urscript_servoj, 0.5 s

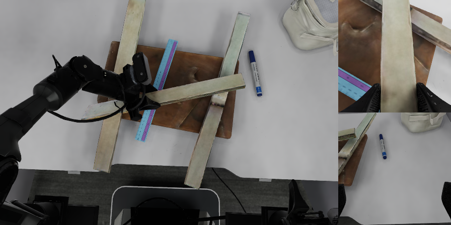R joints 1 0 -29 -1 67 1, 97 -308 253, 85 1 -53, -1 -100 -3, 99. L joints -22 104 -62 -56 49 88, 302 38 131, 0 -68 -74, -95 -23 22, 37. Camera 102 -9 859, 22 1 -98, 4 -100 0
servoj([0.0253, 0.0005, -0.5134, -0.0127, 1.1627, 0.0173]) # right
rq_move(0) # right
servoj([-0.3768, 1.8209, -1.0894, -0.9728, 0.8476, 1.5406]) # left
rq_move(159) # left

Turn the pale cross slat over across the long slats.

servoj([0.0209, 0.2194, -0.6526, 0.0412, 1.0927, -0.2329]) # right
rq_move(20) # right
servoj([-0.3250, 1.7418, -1.1226, -1.1480, 0.9342, 0.9715]) # left
rq_move(255) # left
